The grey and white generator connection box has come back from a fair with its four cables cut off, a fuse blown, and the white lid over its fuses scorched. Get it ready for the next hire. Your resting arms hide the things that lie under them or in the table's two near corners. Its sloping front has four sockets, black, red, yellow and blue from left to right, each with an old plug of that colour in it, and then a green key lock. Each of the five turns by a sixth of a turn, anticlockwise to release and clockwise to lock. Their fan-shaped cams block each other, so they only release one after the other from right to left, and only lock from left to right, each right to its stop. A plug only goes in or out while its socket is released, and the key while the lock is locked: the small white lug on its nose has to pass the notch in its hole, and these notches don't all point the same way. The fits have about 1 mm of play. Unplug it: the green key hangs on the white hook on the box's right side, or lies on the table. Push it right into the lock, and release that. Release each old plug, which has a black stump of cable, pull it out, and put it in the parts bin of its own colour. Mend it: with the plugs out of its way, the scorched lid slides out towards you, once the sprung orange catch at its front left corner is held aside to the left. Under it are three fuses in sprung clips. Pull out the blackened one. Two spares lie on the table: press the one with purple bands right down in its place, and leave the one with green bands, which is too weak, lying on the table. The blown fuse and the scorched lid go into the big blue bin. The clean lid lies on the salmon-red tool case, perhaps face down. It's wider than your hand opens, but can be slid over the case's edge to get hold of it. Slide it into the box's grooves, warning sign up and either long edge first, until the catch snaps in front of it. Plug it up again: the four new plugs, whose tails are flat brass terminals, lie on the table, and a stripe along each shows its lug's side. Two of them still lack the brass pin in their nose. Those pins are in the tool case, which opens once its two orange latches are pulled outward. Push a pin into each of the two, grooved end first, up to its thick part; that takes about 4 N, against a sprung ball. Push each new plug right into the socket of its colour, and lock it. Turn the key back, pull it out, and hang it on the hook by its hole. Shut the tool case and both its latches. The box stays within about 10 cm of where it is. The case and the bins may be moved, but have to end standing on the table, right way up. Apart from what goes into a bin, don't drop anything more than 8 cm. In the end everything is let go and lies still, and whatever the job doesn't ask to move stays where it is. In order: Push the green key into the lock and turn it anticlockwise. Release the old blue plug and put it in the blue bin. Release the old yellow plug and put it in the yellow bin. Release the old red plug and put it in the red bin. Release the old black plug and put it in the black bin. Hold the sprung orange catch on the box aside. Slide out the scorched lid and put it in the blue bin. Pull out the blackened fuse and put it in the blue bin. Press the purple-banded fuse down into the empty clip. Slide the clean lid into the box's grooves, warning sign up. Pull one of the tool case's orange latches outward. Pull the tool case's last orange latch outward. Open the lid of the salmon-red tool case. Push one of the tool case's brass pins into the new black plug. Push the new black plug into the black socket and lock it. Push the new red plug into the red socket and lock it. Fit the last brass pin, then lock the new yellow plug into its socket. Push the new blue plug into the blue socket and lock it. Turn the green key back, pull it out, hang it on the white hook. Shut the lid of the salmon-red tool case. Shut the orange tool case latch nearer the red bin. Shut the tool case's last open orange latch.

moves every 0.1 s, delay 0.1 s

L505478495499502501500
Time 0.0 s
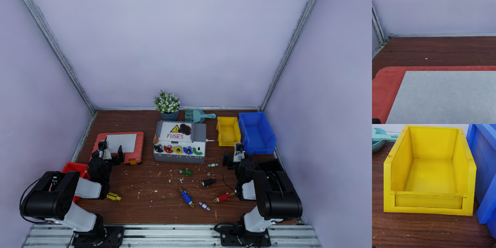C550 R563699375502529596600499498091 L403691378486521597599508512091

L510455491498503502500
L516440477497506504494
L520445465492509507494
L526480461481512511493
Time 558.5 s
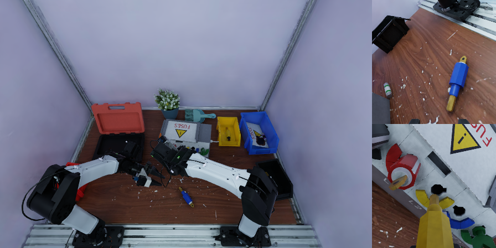C550 R494675360508568573577449539026 L475688329590535474458555428031

R504506500496501498490
R504506498496500498490
R503506497496500498490
R503506497496500498490
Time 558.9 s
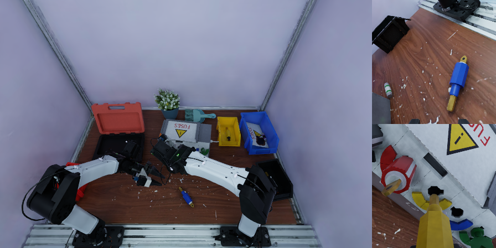C550 R494675361510569572577449538026 L475688329590535474458555428031

R503505497496500498490
R503505498497500498490
R502503498
R501502499
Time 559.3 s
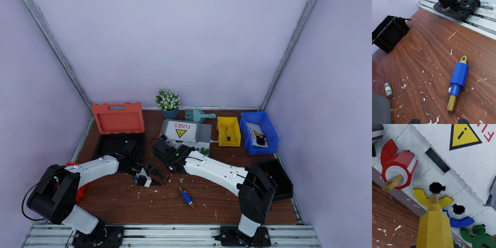C550 R495676360511570570577449539026 L475688329590535474458555428031

hold
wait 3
R499500503
R499501506502501501490
R499502509503501501490
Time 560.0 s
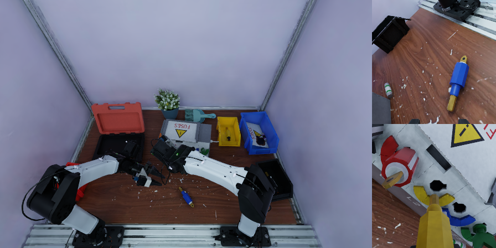C550 R495677360511571570577449539026 L475688329590535474458555428031

R498502510504501502490
R498502508503501501490
R499502505
R501503503
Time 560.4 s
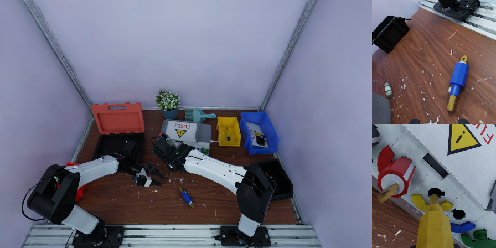C550 R495677362511570571578450538026 L475688329590535474458555428031

R501501502
R501500502
R501500502
R502501503
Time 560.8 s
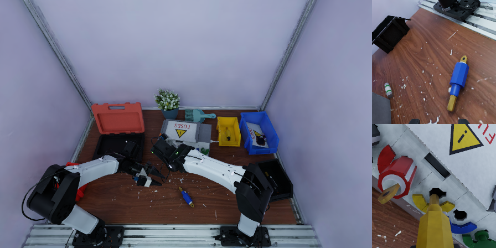C550 R494677362511570571578450538026 L475688329590535474458555428031

R502503503
R503504504
R503506503
R504508504
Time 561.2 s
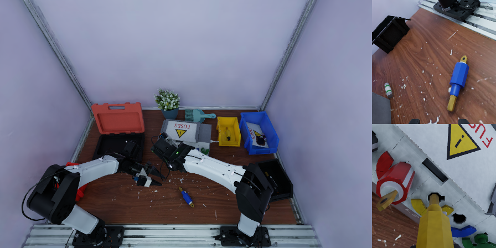C550 R494677363510569572579451536026 L475688329590535474458555428031

R504511505
R503510504
R502510505
R501510505
